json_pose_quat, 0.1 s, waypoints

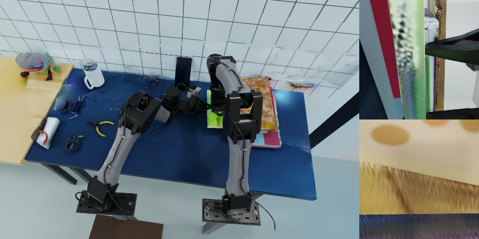R 428 -191 86, 1 -22 -97, -100 -1 0, 92. L 426 -147 66, -1 -100 -1, -2 -1 100, 13. Camera -145 -27 862, 53 1 -85, 6 -100 3
{"right": {"position": [0.428, -0.191, 0.086], "rotation": [0.077, 0.705, -0.700, 0.081], "gripper": 0.092}, "left": {"position": [0.426, -0.147, 0.066], "rotation": [0.702, 0.712, -0.010, 0.004], "gripper": 0.013}}

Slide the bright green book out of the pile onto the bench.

{"right": {"position": [0.427, -0.231, 0.079], "rotation": [0.109, 0.697, -0.701, 0.100]}, "left": {"position": [0.438, -0.119, 0.065], "rotation": [0.697, 0.717, 0.010, 0.002], "gripper": 0.000}}
